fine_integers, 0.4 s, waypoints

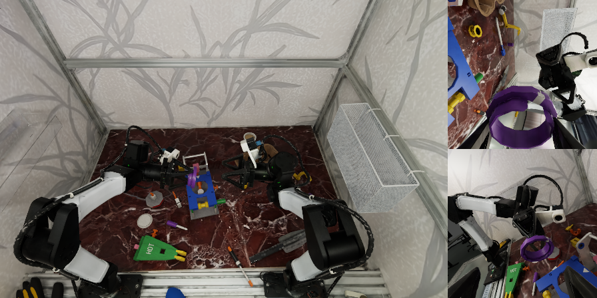R 296 -79 271, 5 100 5, 87 -2 -49, 93. L 304 53 218, 0 -97 -23, 3 -23 97, 63. Camera -121 -72 892, 63 0 -78, -1 -100 0
29572,-7907,27128,-13919,-7645,-8821,9337,30417,5269,21761,18072,288,-180,6321

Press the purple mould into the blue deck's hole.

29575,-7910,27128,-13919,-7644,-8821,9380,29915,1542,26765,15464,-28,605,2204
